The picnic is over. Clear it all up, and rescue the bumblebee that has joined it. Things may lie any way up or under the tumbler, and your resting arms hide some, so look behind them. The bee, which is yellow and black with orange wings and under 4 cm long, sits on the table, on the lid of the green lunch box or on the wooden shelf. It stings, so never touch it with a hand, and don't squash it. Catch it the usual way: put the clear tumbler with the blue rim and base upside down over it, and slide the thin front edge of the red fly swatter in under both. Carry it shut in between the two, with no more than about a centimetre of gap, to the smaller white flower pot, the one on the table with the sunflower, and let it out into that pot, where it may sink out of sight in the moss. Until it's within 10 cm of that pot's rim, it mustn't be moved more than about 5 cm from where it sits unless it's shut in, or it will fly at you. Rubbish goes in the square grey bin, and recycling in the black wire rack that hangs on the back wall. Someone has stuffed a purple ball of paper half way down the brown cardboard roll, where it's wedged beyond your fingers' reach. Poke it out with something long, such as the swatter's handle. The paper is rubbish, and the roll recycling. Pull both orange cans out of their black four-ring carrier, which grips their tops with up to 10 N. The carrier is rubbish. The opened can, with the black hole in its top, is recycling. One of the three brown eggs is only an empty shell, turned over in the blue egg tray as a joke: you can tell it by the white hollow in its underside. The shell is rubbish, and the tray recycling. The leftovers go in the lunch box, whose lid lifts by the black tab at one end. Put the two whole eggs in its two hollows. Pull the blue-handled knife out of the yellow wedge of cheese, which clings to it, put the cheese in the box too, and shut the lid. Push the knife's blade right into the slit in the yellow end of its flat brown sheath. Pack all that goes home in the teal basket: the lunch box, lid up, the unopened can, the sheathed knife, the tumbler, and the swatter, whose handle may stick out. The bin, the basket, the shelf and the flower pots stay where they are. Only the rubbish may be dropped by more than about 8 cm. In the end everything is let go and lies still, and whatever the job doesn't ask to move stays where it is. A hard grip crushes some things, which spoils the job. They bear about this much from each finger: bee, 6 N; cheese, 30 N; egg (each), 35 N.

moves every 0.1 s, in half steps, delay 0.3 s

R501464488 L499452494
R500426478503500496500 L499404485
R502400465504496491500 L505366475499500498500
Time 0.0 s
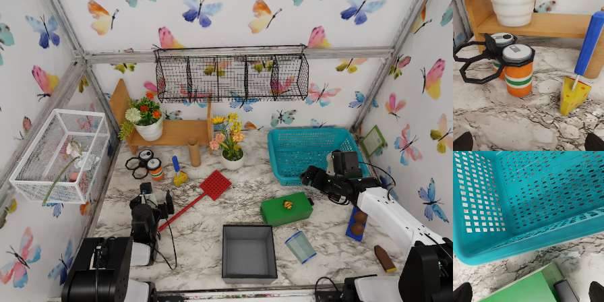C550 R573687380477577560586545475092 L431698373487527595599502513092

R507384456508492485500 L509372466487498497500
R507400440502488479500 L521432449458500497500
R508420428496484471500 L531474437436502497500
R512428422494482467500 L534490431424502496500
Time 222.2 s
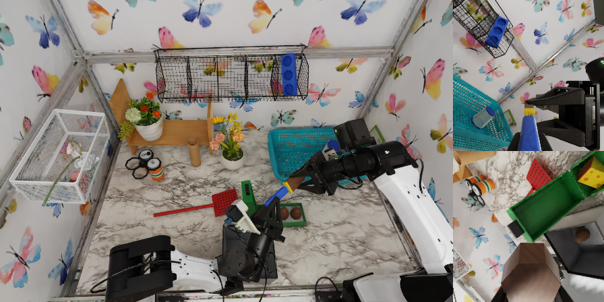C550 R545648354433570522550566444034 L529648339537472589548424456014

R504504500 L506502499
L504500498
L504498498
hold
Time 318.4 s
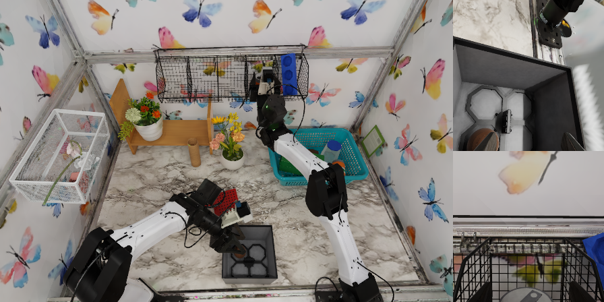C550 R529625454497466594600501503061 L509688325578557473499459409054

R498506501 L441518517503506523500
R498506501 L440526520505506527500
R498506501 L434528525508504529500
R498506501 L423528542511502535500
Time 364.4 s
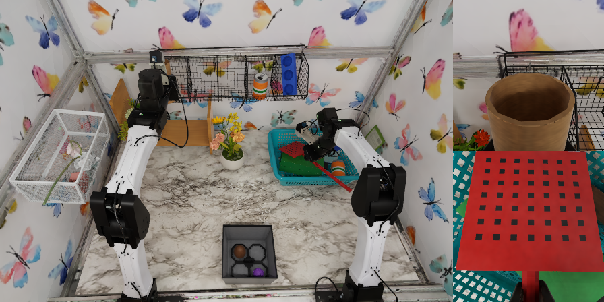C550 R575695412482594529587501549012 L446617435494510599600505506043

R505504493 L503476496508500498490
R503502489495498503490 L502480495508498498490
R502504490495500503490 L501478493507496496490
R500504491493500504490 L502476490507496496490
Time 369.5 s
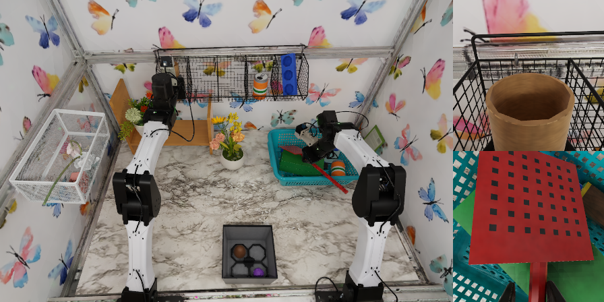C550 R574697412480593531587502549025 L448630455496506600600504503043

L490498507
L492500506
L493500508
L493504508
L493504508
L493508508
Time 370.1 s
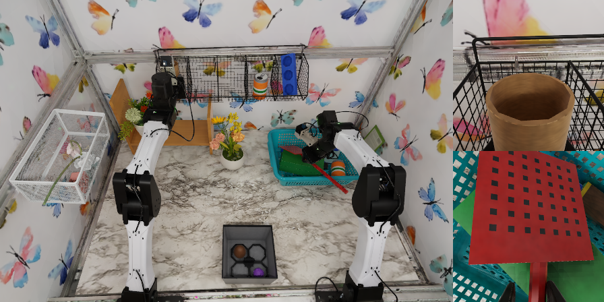C550 R574697412480593531587502549025 L448629455496505600600504503043

L493514508
L495514507
L495508503
L496500500
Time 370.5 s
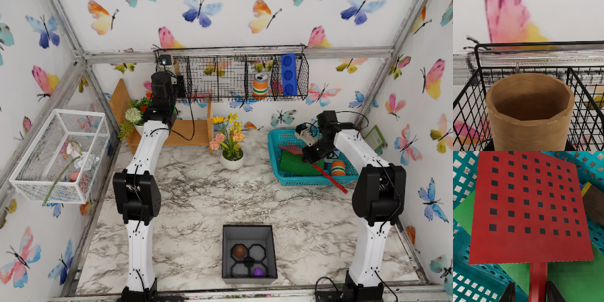C550 R574697412480593531587502549025 L448628455496504600600504504043

L495498498
L495496498
L497498499
hold
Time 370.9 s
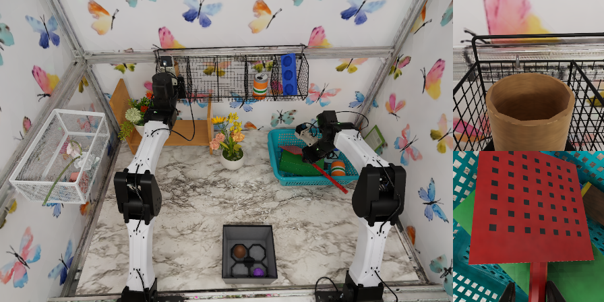C550 R574697412480593531587502549025 L448630456496505600600504504043

hold
hold
hold
hold
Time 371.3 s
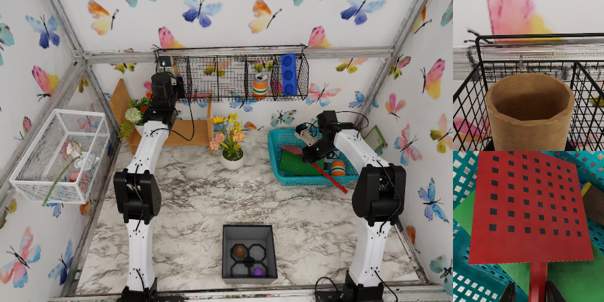C550 R574697412480593531587502549025 L447630456495505600600504505043

hold
L502498499501500502514
L502498499501500502508
L502498499501500502507
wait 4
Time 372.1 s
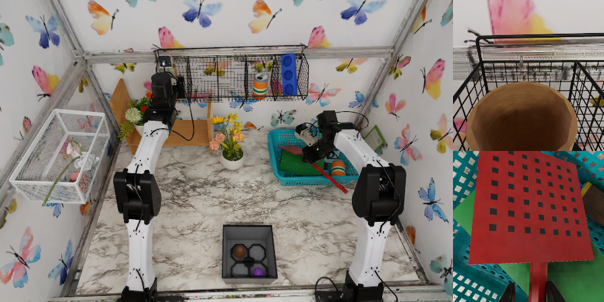C550 R574697412480593531587502549025 L447630456495505600600504505051

R506472490 L504492487496500502500
R510444481501498502500 L506484472494500501500
R513416473 L508478460489500501500
R511410483506496503500 L506474459491500500500
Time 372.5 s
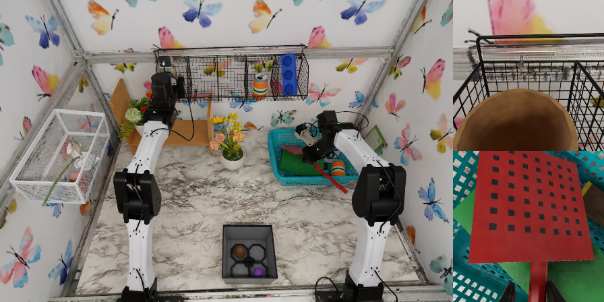C550 R574697412480593530587503549025 L447630456495505600600504505051

R511396461516504505500 L509444435498500501500
R511390434522510507500 L507430413504500500500
R512394422522512509500 L507436409
R510404441524514508500 L506434420509502500500
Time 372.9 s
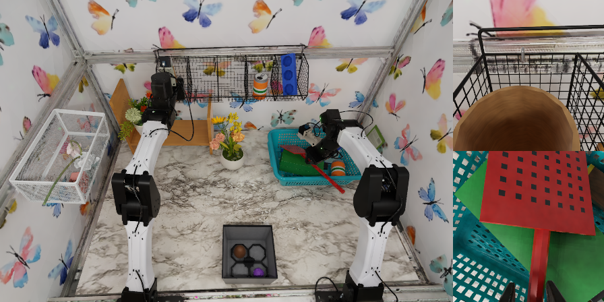C550 R577693407480595526587505548025 L447630453494509599600504506051

R507426465523512506500 L506444441511502499500
R503450476519510506500 L505464457506502499500
R502458483516508505500 L505478466
R503454487516508505500 L507480470
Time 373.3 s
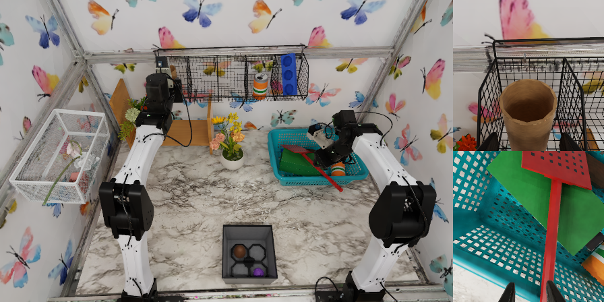C550 R579682395480593532589504545025 L447623442494509599600504506051

R503450492518506504500 L509476469
R503454496518506504500 L508470471
R501460502515504503500 L505464475506502499500
R499464507514502502500 L502460481508500498500
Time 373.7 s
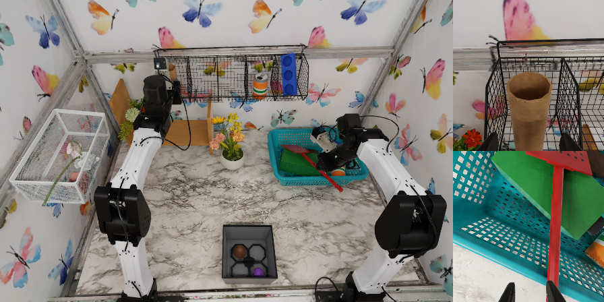C550 R580680391480592533591505542025 L447623438494509599600505506051

R498466510513502500500 L499460485509500500500
R499466512513502500500 L499458485509502500500
R501466511513502500500 L499458485509502500500
R501466511513502500500 L499458485509502500500
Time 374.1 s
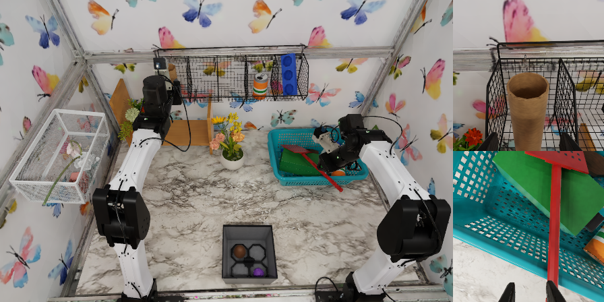C550 R580679389480592535591504541025 L447622437494509599600504505051

R501468511513502500500 L501458484509502500500
R501468511513502500500 L503458485509502500500
R503470510511502499500 L503458485509502500500
R502480508508500498500 L503458485509502500500
R501490506 L502462486508502498500
R502496504 L502466486506502499500
L501480493
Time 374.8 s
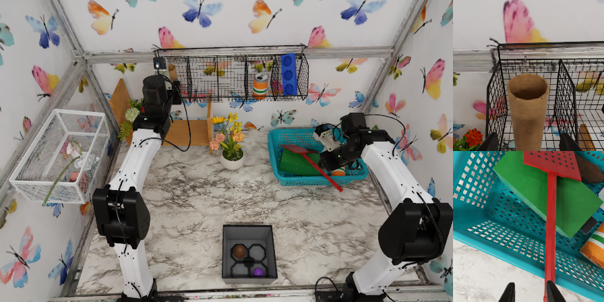C550 R580676390480590539591503540025 L447621437494508599600504505051

L501496497
L502510504
L503516505
L503516505
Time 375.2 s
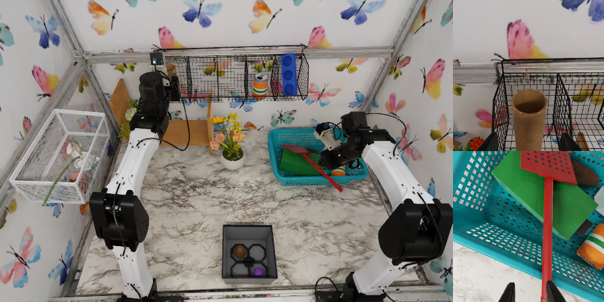C550 R580675391481589540592502540025 L447615434494503600600504506051

L500516504
L500516504
L500516504
L500514504
L500514504
L500514504
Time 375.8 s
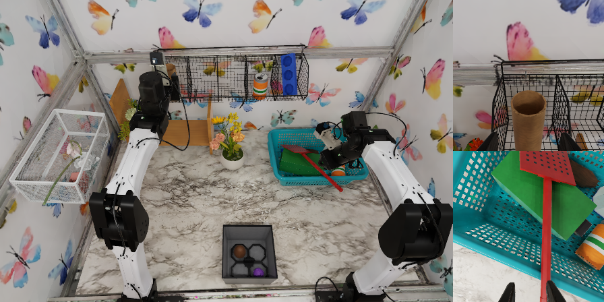C550 R580675391481589541592501540025 L447615434495503600600504505051

L500514504
L500514504
L500512504
L500512504
L500512504
L500510504
L500510504
L500508504
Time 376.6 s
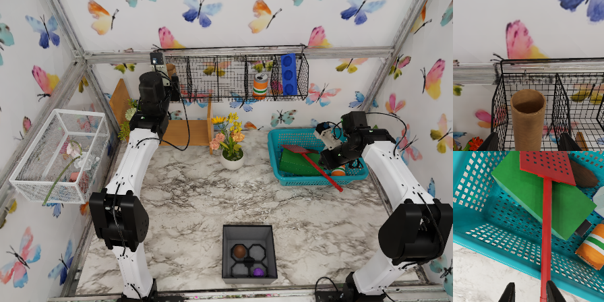C550 R580675391481589541592501540025 L447615434495504600600504505051

L499506503
L501506502
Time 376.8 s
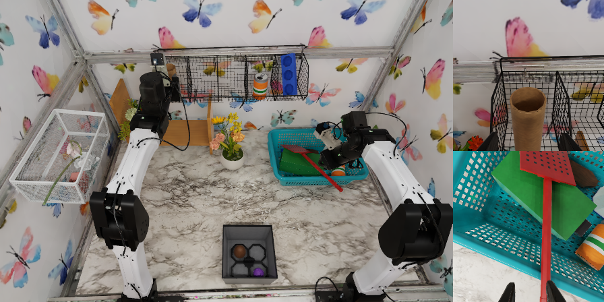C550 R580675391481589541592501540025 L447616435495505600600504505051

done
